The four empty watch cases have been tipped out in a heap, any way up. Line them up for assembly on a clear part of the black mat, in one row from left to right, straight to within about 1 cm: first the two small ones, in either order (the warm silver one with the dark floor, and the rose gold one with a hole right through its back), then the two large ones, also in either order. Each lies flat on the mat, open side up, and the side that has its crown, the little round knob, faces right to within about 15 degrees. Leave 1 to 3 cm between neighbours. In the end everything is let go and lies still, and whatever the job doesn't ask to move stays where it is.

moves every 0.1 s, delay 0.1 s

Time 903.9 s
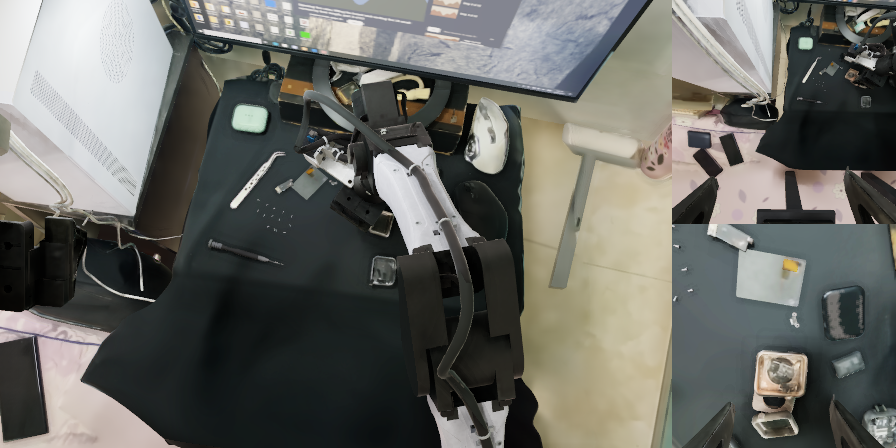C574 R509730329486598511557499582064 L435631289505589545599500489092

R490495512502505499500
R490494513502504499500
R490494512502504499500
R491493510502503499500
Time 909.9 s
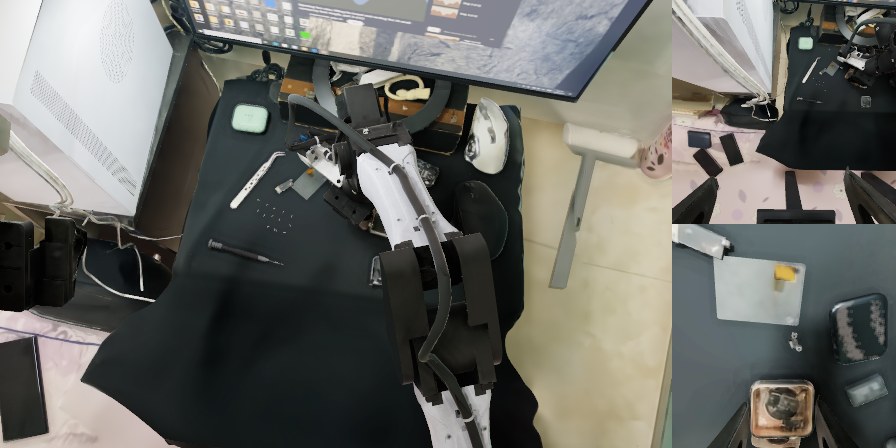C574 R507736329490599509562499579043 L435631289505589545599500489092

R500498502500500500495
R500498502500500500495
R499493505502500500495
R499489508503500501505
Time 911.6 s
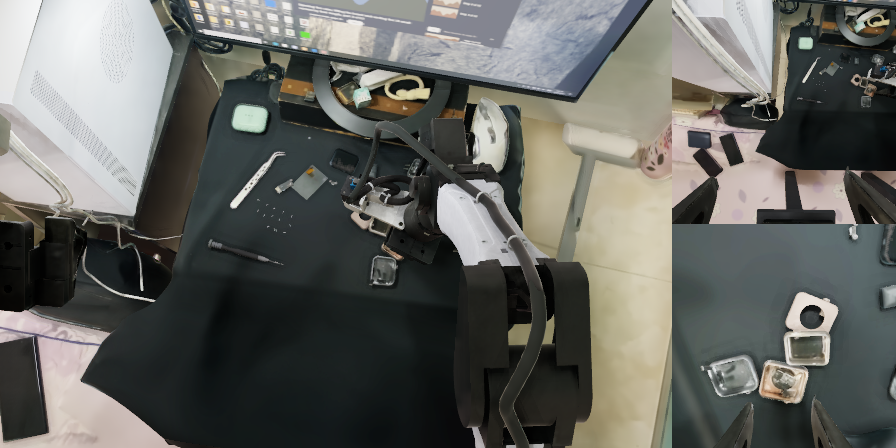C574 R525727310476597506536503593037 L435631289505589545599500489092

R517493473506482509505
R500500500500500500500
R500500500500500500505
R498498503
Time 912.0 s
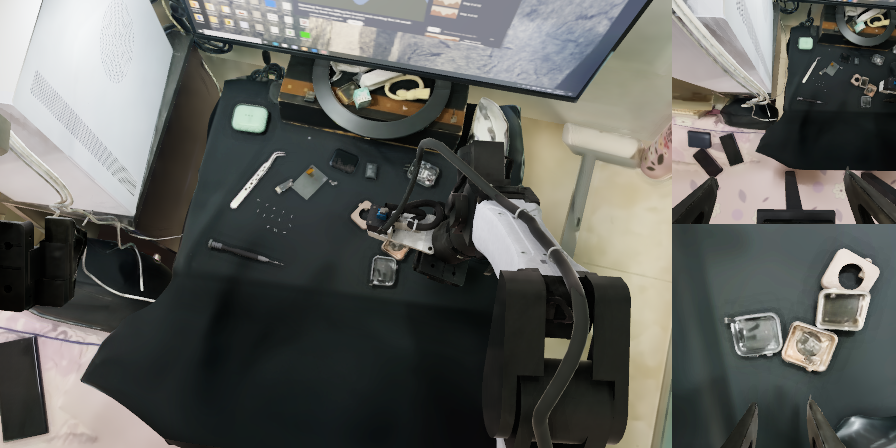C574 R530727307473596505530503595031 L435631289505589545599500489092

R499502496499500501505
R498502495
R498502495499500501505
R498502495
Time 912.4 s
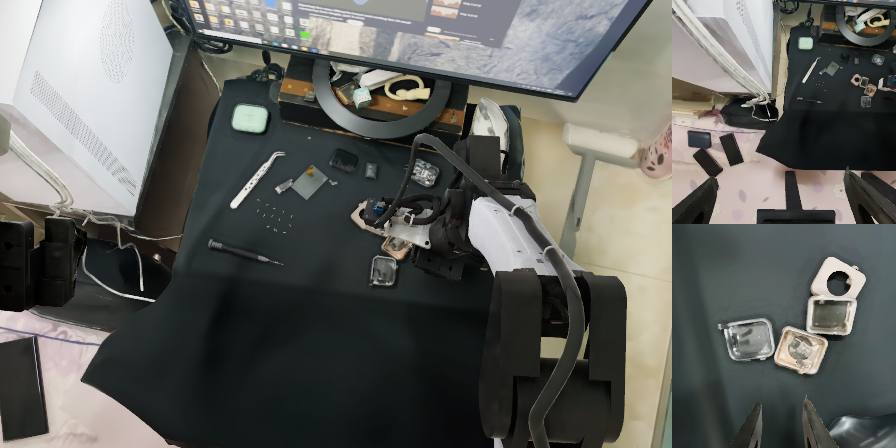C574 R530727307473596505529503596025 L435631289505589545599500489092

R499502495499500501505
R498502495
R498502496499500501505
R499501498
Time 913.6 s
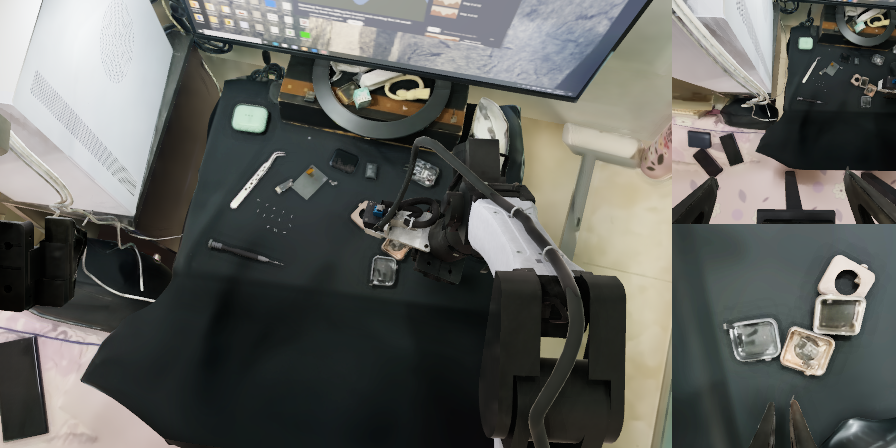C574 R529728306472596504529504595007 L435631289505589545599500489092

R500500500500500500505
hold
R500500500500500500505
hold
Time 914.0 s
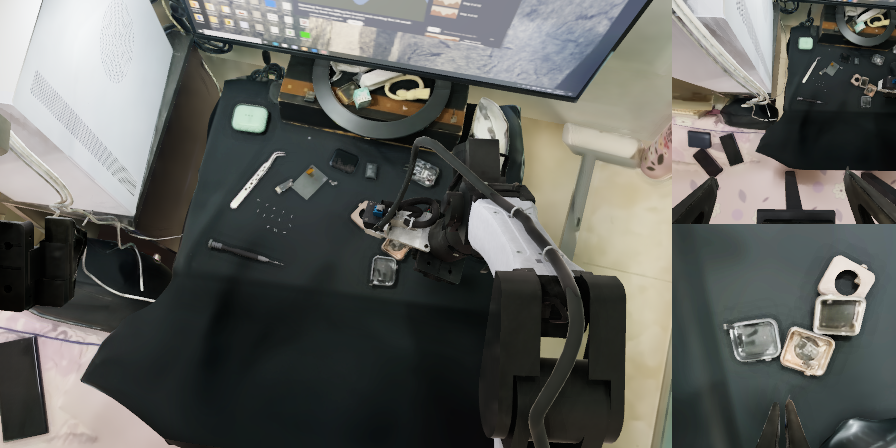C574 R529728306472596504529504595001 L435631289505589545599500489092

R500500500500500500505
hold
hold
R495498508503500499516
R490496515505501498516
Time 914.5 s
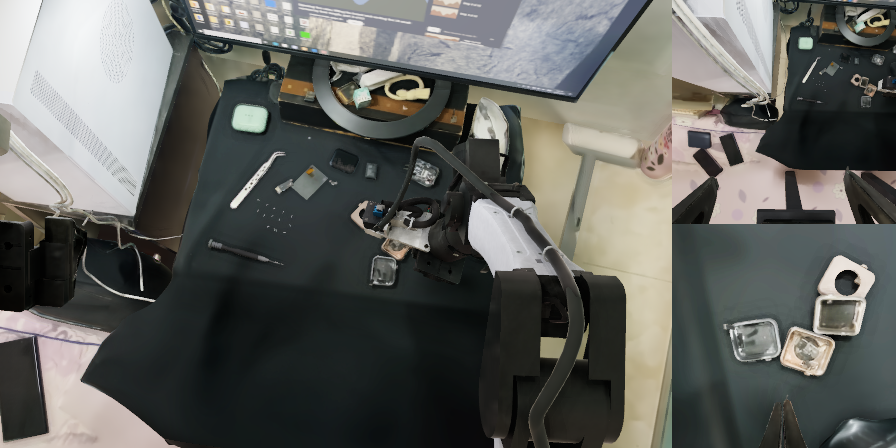C574 R529728306472596505529503596006 L435631289505589545599500489092

R485496522507502497526
R481495527508502496518
R482496530509503495526
R487497530508504494518
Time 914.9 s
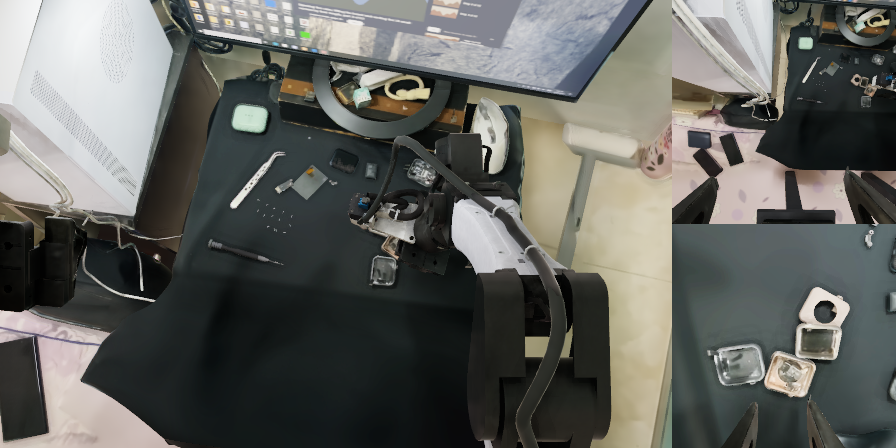C574 R524727311473595512529496595037 L435631289505589545599500489092

R491499528507504494508
R495502521505504495500
R497504518504503495512
R498504517504503496513
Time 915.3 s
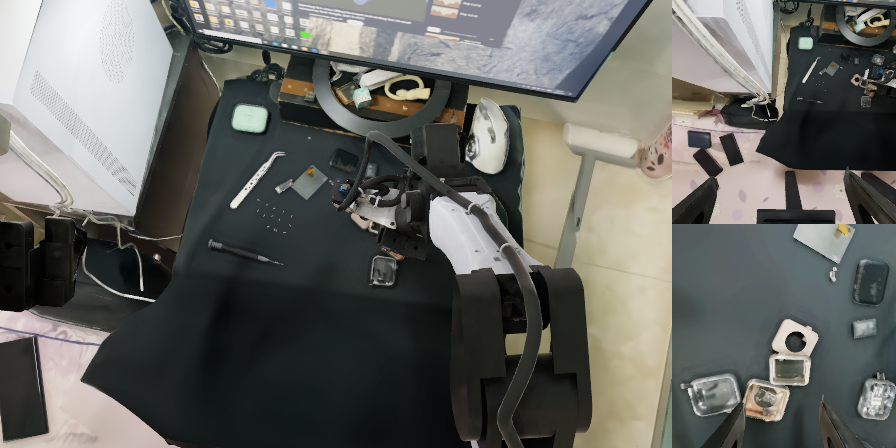C574 R519727318476595520531488594055 L435631289505589545599500489092

R497503517504503496506
R497503516503502496500
R497503516503502496500
R497502516504502496500
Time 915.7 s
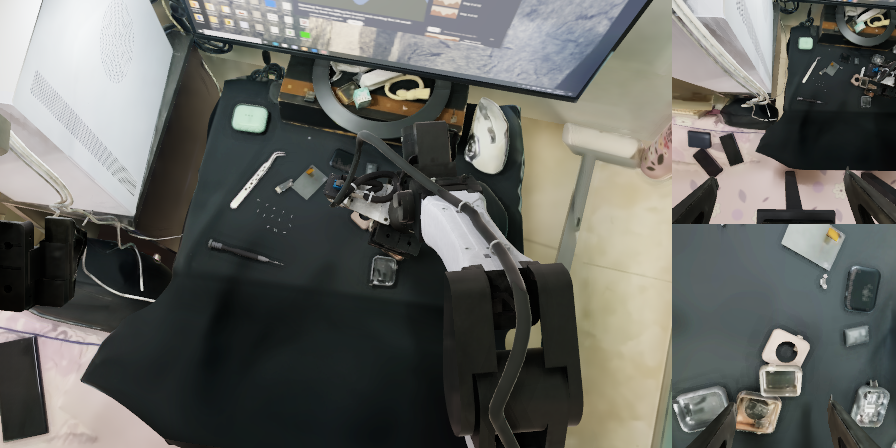C574 R518728321477595523532485594061 L435631289505589545599500489092

R497502516504502496500
R499501513503502496500
R500501511502502497500
R502501509502502497500
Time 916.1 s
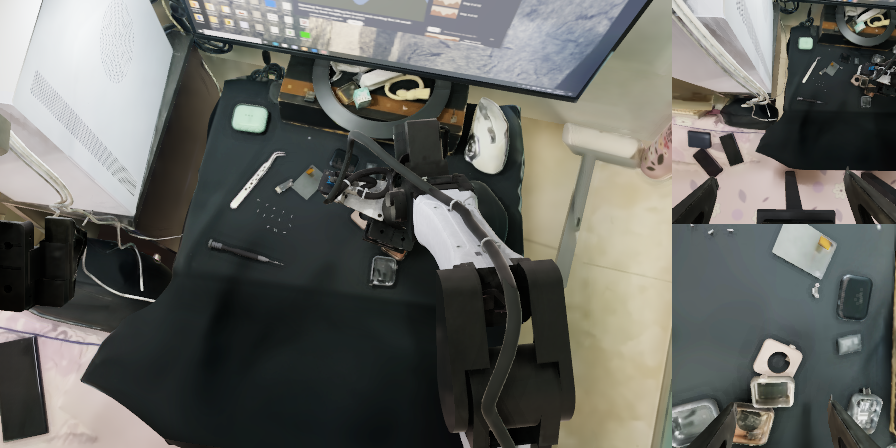C574 R516728322478594525533483593061 L435631289505589545599500489092

R502501509502501497500
R501501509502501497500
R501501508502501497500
R501500506
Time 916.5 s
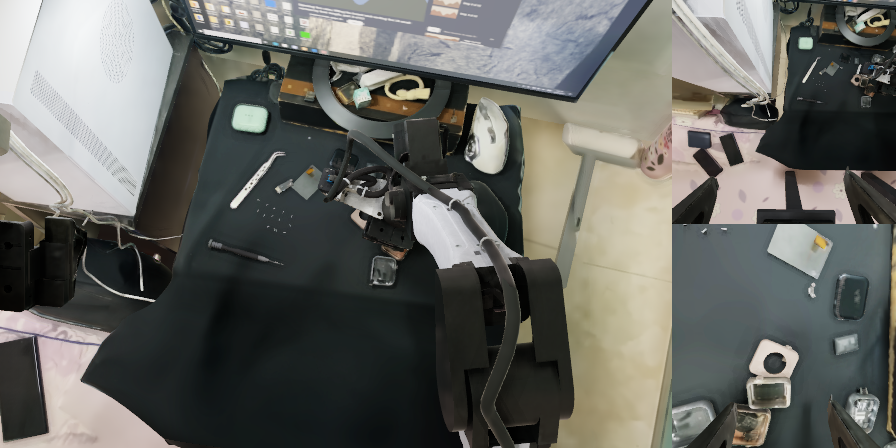C574 R517729324479594526533482593061 L435631289505589545599500489092

R501499504
R501499503
R500500502
hold
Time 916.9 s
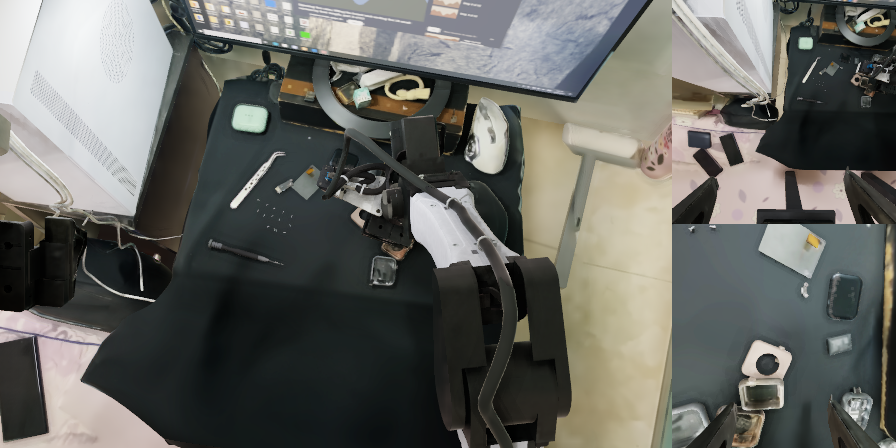C574 R517728325481594527533480592061 L435631289505589545599500489092

hold
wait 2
R500506498498500500500
R501511496
R501511495
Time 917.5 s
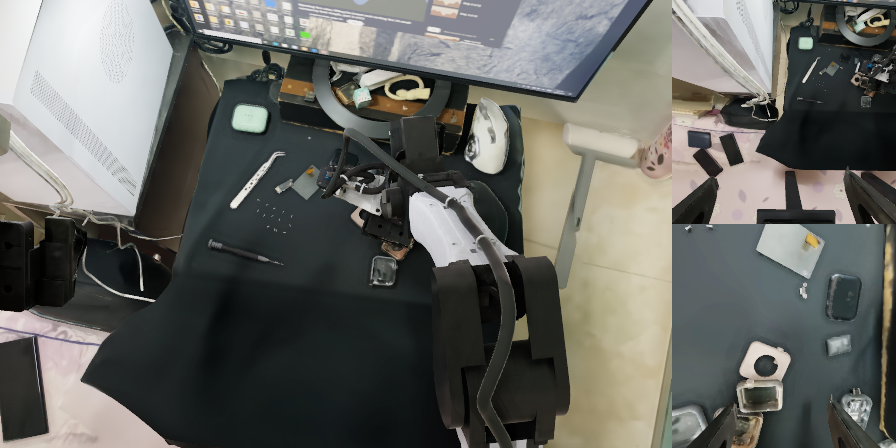C574 R517730325481595527533481592061 L435631289505589545599500489092

R501511494497500500500
R501510492496500500500
R501511492496500500500
R501508493
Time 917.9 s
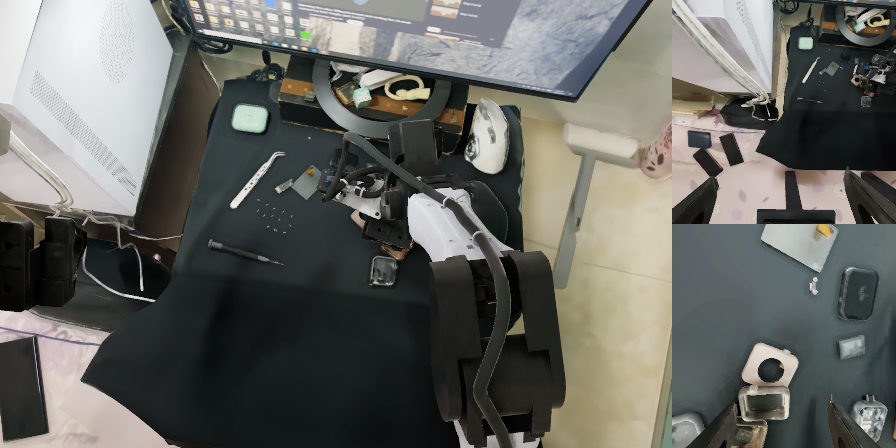C574 R517733324481595525533482593061 L435631289505589545599500489092

R501506494
R501507494497500500500
R501509492497500500500
R501509493497500500500
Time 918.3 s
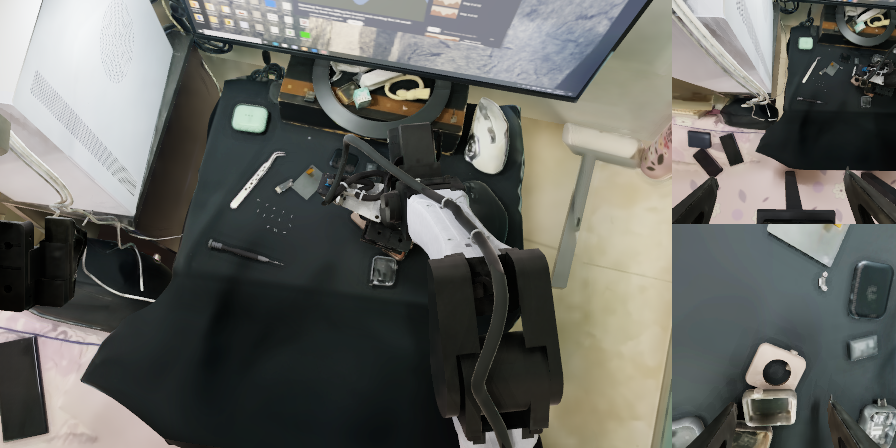C574 R517734323481595524533483593061 L435631289505589545599500489092

R501505494
R501503495
R501502496
R501502496
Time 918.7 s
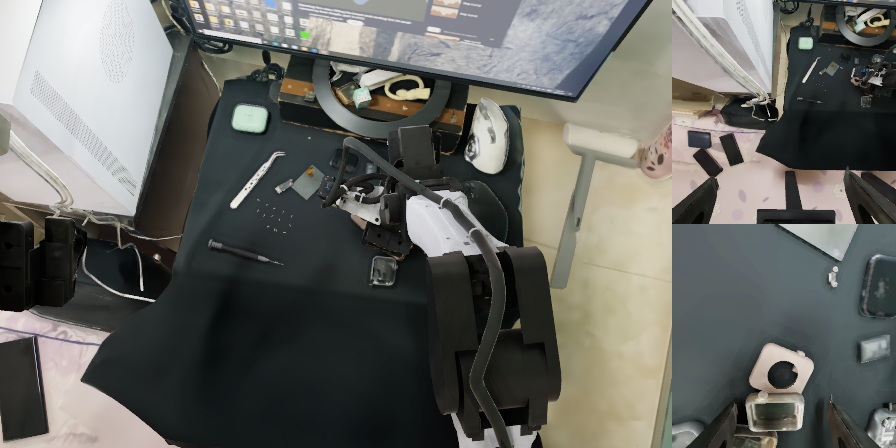C574 R517736322482596522533485593061 L435631289505589545599500489092

R501502496
R500502496
R500502496
R501502496
R501502496
R500502496
R500502497
R500502497
R500502497
R500502497
R500501498
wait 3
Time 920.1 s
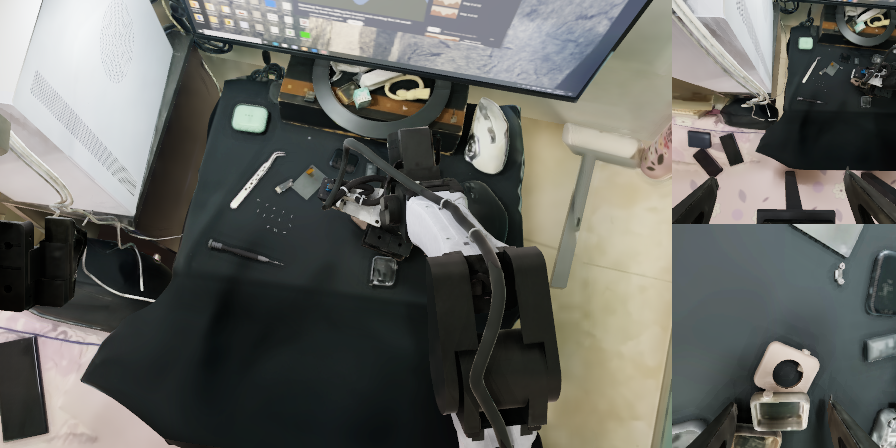C574 R517736321482596522533485593061 L435631289505589545599500489092

R500500500500500500495
R500500500500500500495
R500500500500500500490
R500500500500500500490
R500500500500500500490
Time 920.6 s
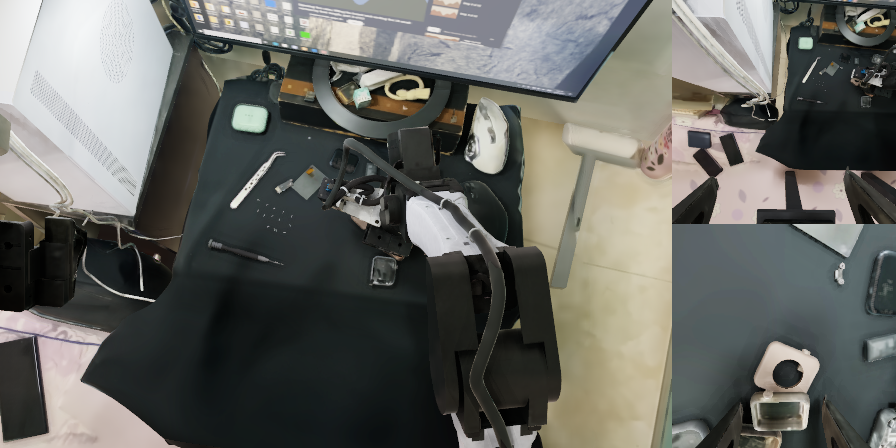C574 R517736321482596522533485593049 L435631289505589545599500489092

R500500500500500500490
R500500500500500500490
R500500500500500500490
R500500500500500500490
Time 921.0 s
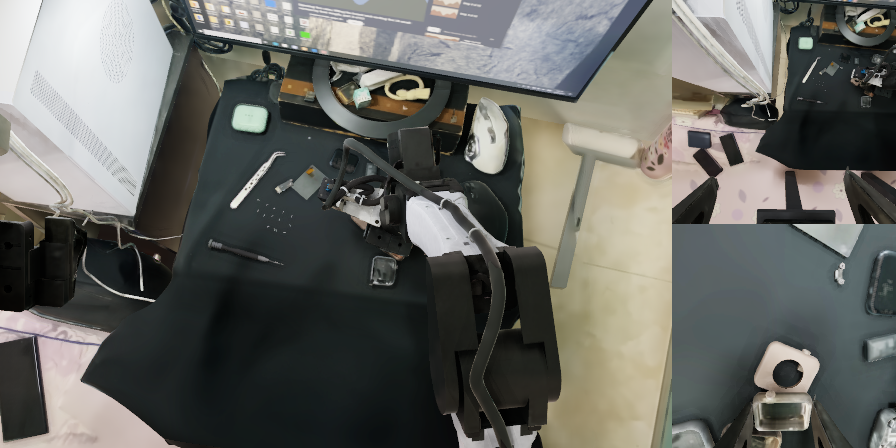C574 R517736321482596522533485593038 L435631289505589545599500489092

R500500500500500500490
R500500500500500500495
R500500500500500500495
R500495503501500500495
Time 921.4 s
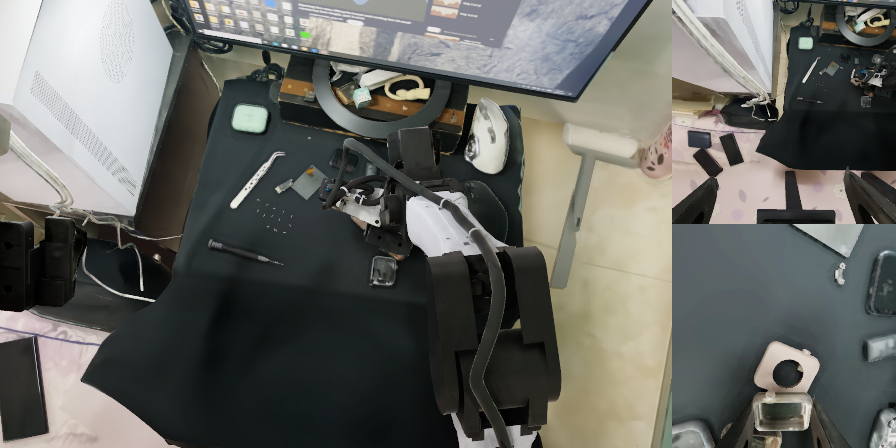C574 R517736321482596522533485593037 L435631289505589545599500489092

R500489505503500500505
R500478511505500501500
R499466516508500501500
R498462516507507502500
R496458516506514504500
R496461513504520505500
R495467510501523505500
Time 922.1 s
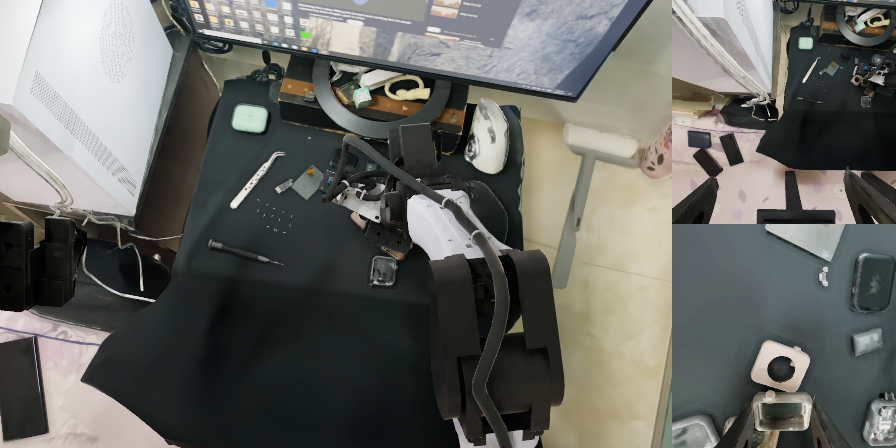C574 R517733322481596523540486591038 L435631289505589545599500489092

R494473506499525505500
R494475506499526505500
R495474508500527505500
R496473508500527505500
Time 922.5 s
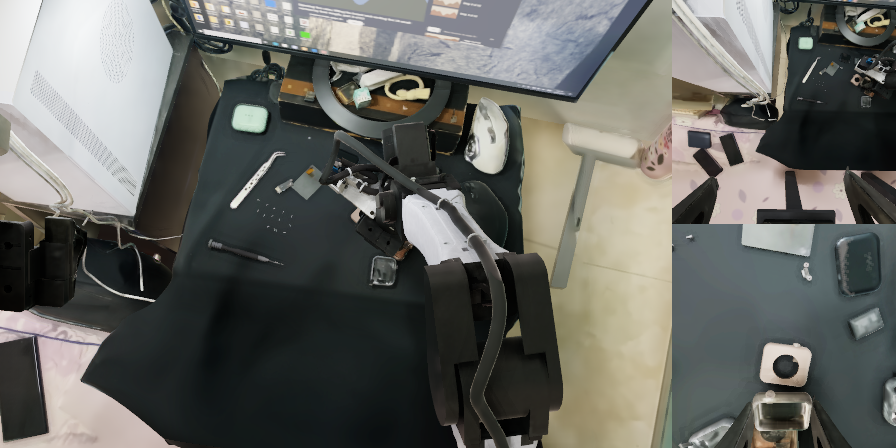C574 R515732320482596520563496577038 L435631289505589545599500489092

R496473508500528504500
R495473508500528504500
R495473508501527503500
R495473509501527503500
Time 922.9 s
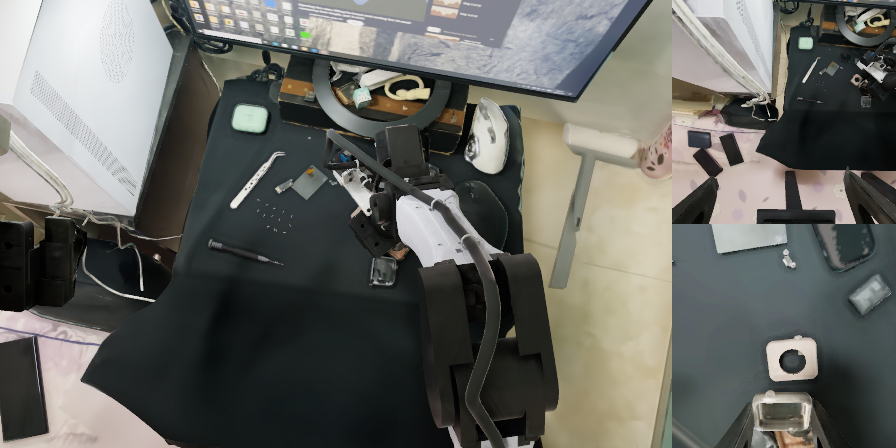C574 R514732318484597516581503558038 L435631289505589545599500489092

R496473509501528503500
R496474508501528503500
R496474509502528503500
R495473509502528503500
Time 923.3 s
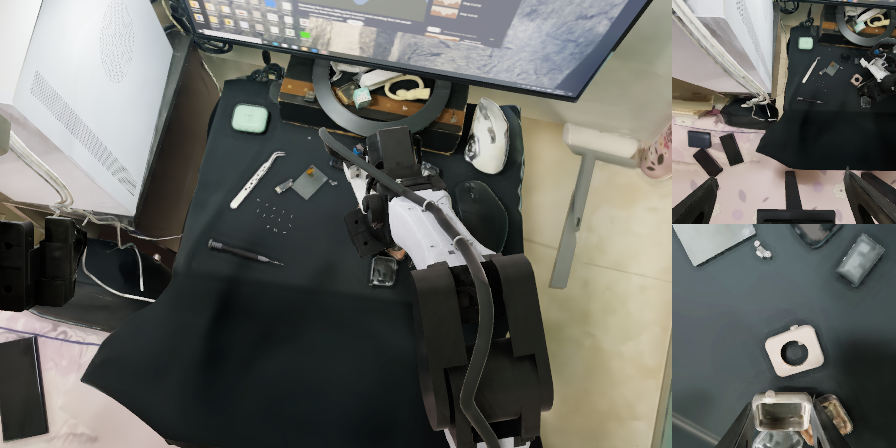C574 R514732316486598514593508537038 L435631289505589545599500489092

R495473508501528503500
R496474507501528502500
R496475509502528502500
R496474510502528502500
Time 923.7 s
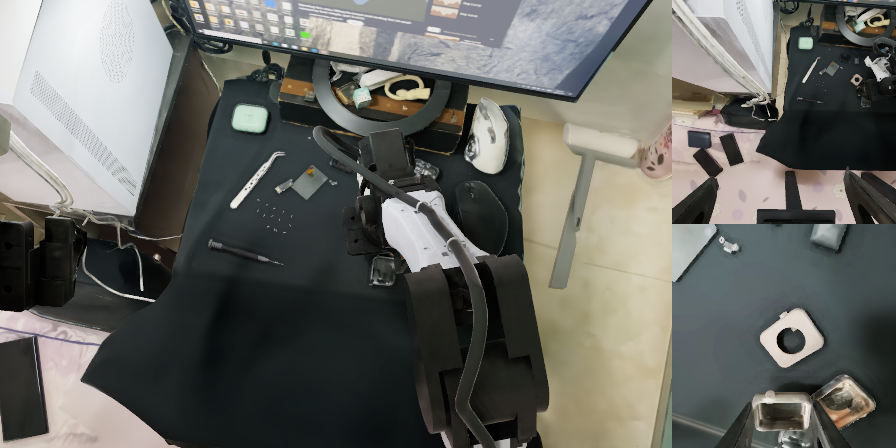C574 R512732314488599511599511507038 L435631289505589545599500489092

R496474509502528501500
R495474510502528501500
R495474511503528501500
R495474512504528501500
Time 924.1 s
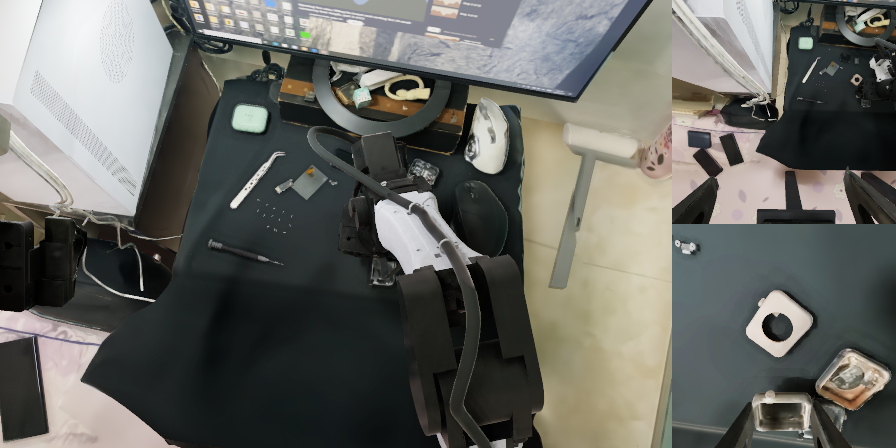C574 R511733311490599507597511480038 L435631289505589545599500489092

R495474513504528500500
R496474511504528500500
R495474512504528500500
R496474512504528500500
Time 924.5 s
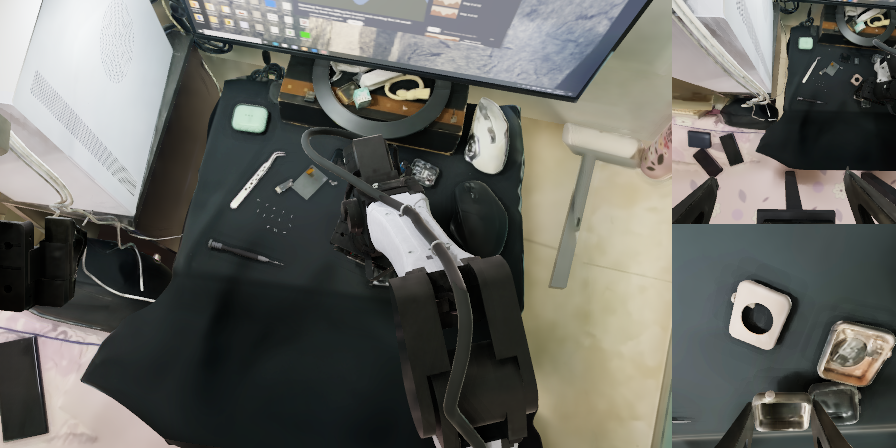C574 R510733309492600505588510454038 L435631289505589545599500489092

R496474511504528499500
R496474512504528499500
R495474513504528499500
R495474514505528499500
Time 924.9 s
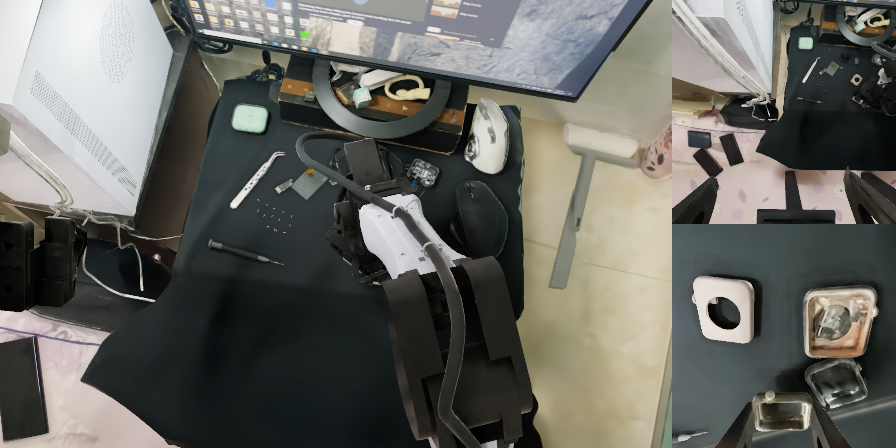C574 R509733306494600500573505432038 L435631289505589545599500489092

R495474516506528499500
R495474516506528498500
R495474515506529498500
R495474516506529498500
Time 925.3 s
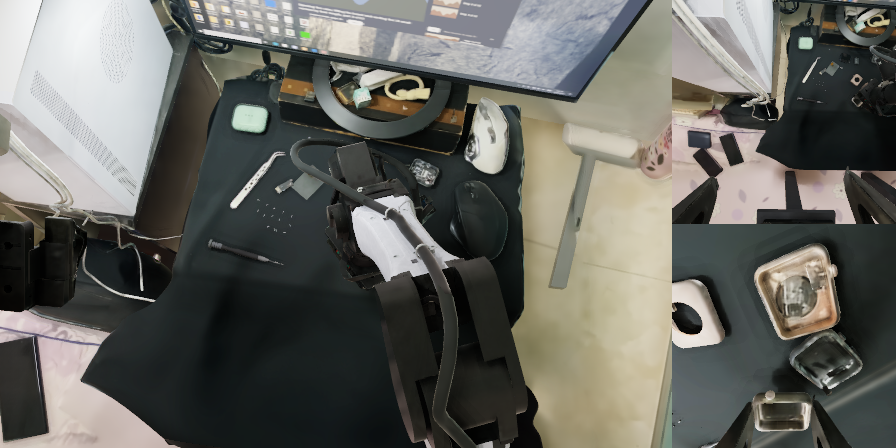C574 R508733304496600498552500414038 L435631289505589545599500489092

R495474516506529498500
R495474517506528497500
R494475517507528497500
R494477517507528497500
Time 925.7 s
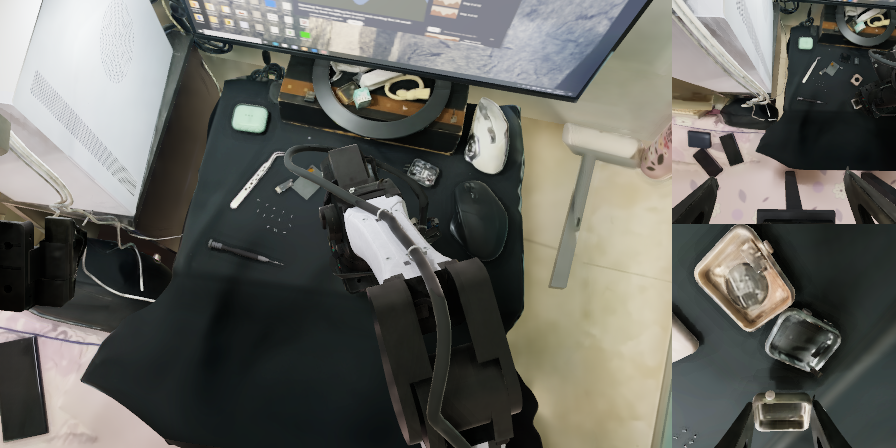C574 R507732302498600496527496404038 L435631289505589545599500489092

R495480515506528497500
R496482514506528496500
R496490515506525496500
R496497515506521497500
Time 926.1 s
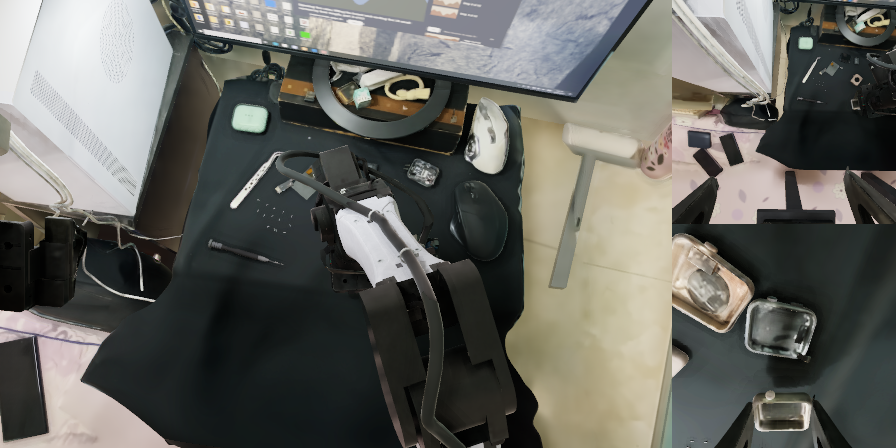C574 R506732301499600495503495400038 L435631289505589545599500489092

R497501514506517497500
R499505512505511497500
R499506512504506497500
R500506511504503497500
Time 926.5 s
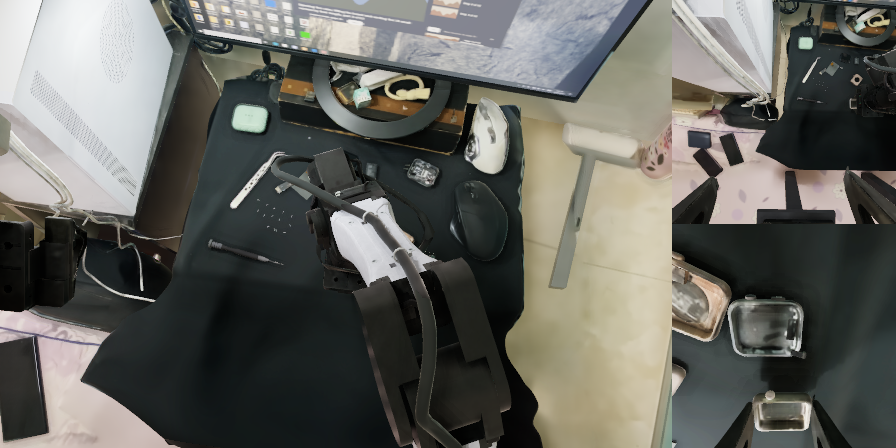C574 R505734301500600495487495401038 L435631289505589545599500489092

R500504512505501498500
R499503514505500498500
R500503511504500498500
R500504511504500497500
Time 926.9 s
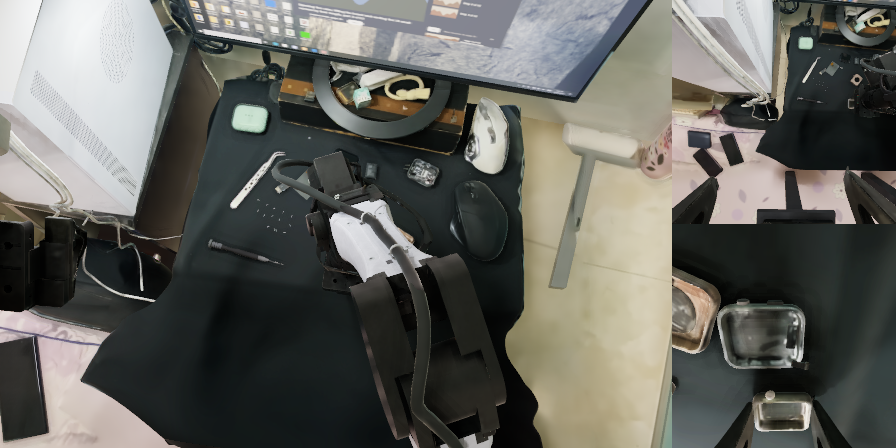C574 R506737301500600495486495401038 L435631289505589545599500489092

R500500512505500498500
R500499512505500498500
R500499511504500497500
R501499509503500497500
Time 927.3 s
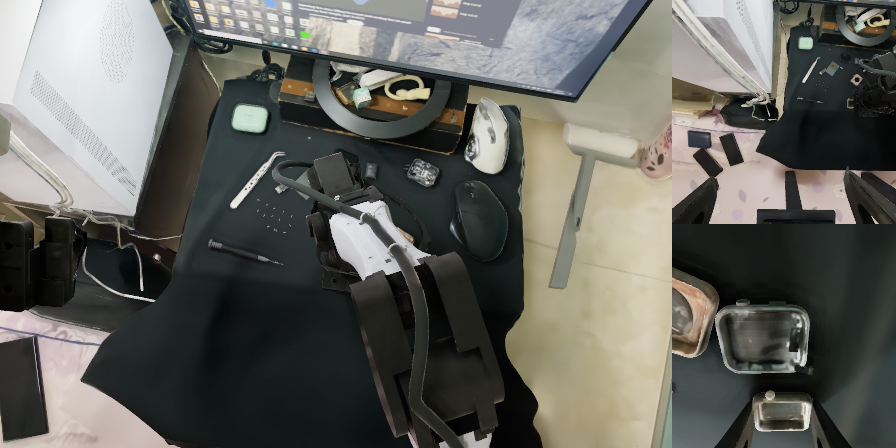C574 R505738302500600496485496401038 L435631289505589545599500489092

R501499509503500497500
R501499508503500498500
R501499506
R501499505
